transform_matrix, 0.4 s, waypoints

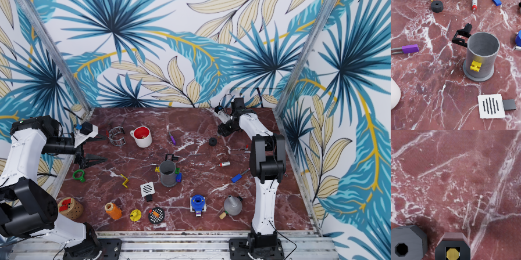R 524 -218 80, 39 31 -87, 61 -79 0, 43. L 289 263 265, 25 -81 -54, -95 -30 1, 94. Camera -109 -65 883, 62 -1 -78, 0 -100 1
right matrix: 0.689 0.612 0.389 0.524 0.530 -0.791 0.306 -0.218 0.495 -0.005 -0.869 0.080; gripper: 0.043
left matrix: 0.168 -0.953 0.253 0.289 -0.510 -0.303 -0.805 0.263 0.844 0.006 -0.537 0.265; gripper: 0.094

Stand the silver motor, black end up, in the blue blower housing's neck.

right matrix: 0.687 0.612 0.392 0.531 0.529 -0.791 0.308 -0.211 0.498 -0.004 -0.867 0.067
